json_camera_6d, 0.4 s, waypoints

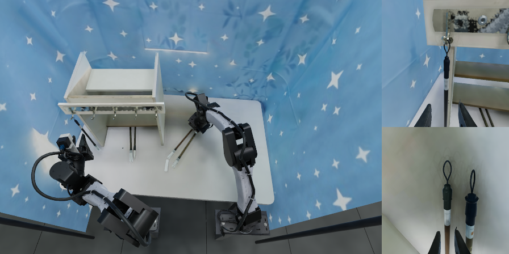R 13 7 1079, -32 33 89, 75 66 3, 15. L -435 42 789, -19 -83 52, 98 -15 12, 30. Camera 947, 2 -53 -85
{"right": {"position": [0.013, 0.007, 1.079], "rotation": [0.580, -0.675, 0.457, 0.749, 0.662, 0.026], "gripper": 0.015}, "left": {"position": [-0.435, 0.042, 0.789], "rotation": [0.020, -0.535, -0.845, 0.981, -0.154, 0.120], "gripper": 0.030}}

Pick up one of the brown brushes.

{"right": {"position": [0.013, 0.007, 1.079], "rotation": [0.580, -0.675, 0.457, 0.749, 0.662, 0.026], "gripper": 0.014}, "left": {"position": [-0.432, 0.049, 0.789], "rotation": [0.007, -0.545, -0.838, 0.983, -0.149, 0.105], "gripper": 0.030}}
